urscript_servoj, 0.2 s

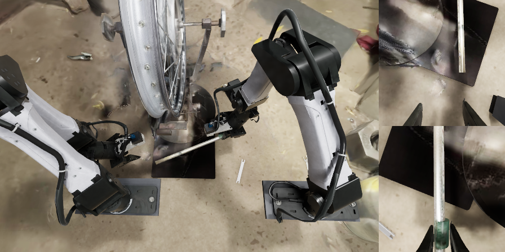R joints 26 145 60 -7 -25 -85, 248 -50 69, -21 37 -90, 93 36 -7, 19. L joints 39 127 25 0 32 111, 167 272 129, 19 -51 -84, -93 -36 0, 46. Camera -14 27 857, 36 7 -93, 2 -100 -6
servoj([0.4518, 2.5283, 1.0470, -0.1281, -0.4302, -1.4800]) # right
rq_move(203) # right
servoj([0.6739, 2.2098, 0.4283, 0.0022, 0.5512, 1.9419]) # left
rq_move(126) # left

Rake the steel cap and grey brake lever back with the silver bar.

servoj([0.4566, 2.5102, 1.0788, -0.1007, -0.4958, -1.4448]) # right
rq_move(255) # right
servoj([0.6685, 2.2274, 0.4237, 0.0056, 0.5744, 1.9597]) # left
rq_move(127) # left
